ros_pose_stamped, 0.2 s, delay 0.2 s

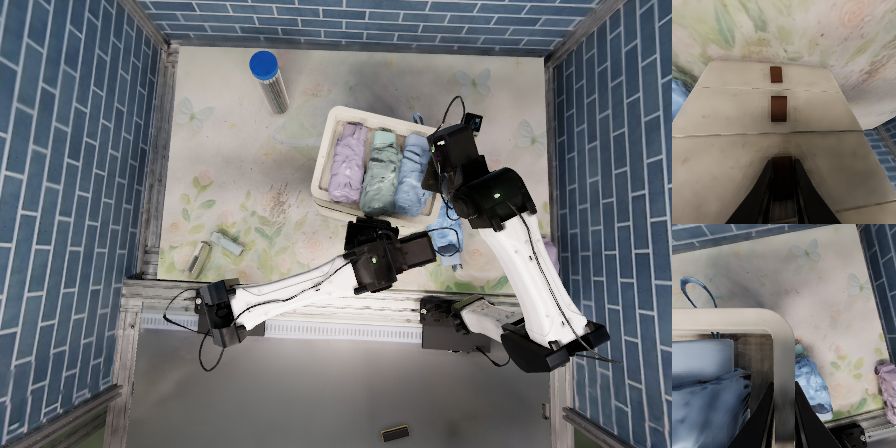R 324 -190 257, 45 -11 -89, -20 -98 2, 17. L 215 -38 202, 54 3 -84, 6 100 8, 20. Camera 124 24 926, 11 1 -99, 5 -100 -1
right_pose: {position: {x: 0.3243, y: -0.1902, z: 0.2569}, orientation: {x: 0.967, y: -0.097, z: 0.234, w: 0.031}}
right_gripper: {position: 0.0168}
left_pose: {position: {x: 0.2152, y: -0.0379, z: 0.2022}, orientation: {x: 0.040, y: 0.959, z: 0.028, w: 0.279}}
left_gripper: {position: 0.0200}

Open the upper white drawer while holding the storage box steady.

right_pose: {position: {x: 0.3217, y: -0.1890, z: 0.2570}, orientation: {x: 0.968, y: -0.094, z: 0.232, w: 0.022}}
right_gripper: {position: 0.0121}
left_pose: {position: {x: 0.2136, y: -0.0402, z: 0.2022}, orientation: {x: 0.039, y: 0.959, z: 0.026, w: 0.278}}
left_gripper: {position: 0.0125}
